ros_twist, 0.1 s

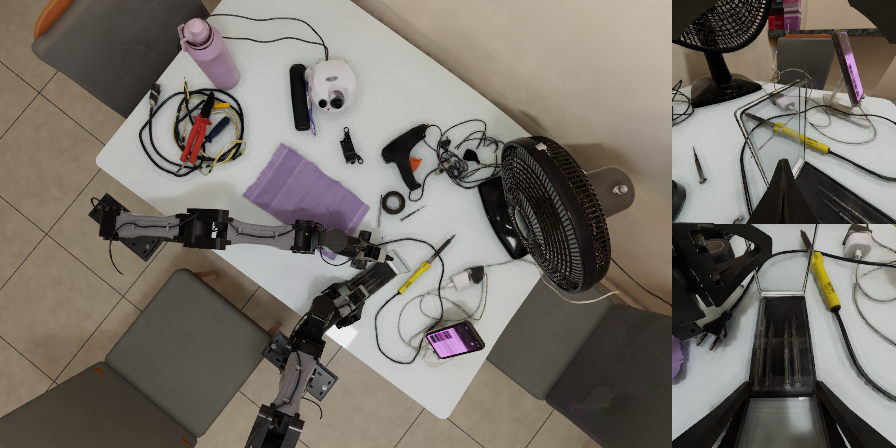R 246 -304 14, 73 -21 -66, -27 -96 0, 69. L 380 -316 66, 37 -91 -21, -93 -37 0, 0. Camera 296 -205 1320, 6 4 -100, 62 -79 0

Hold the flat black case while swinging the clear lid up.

right_twist: {linear: {x: 0.000, y: 0.000, z: 0.000}, angular: {x: 0.00, y: 0.00, z: 0.00}}
right_gripper: {position: 0.064}
left_twist: {linear: {x: -0.028, y: 0.041, z: 0.065}, angular: {x: -0.01, y: 0.03, z: -0.27}}
left_gripper: {position: 0.000}
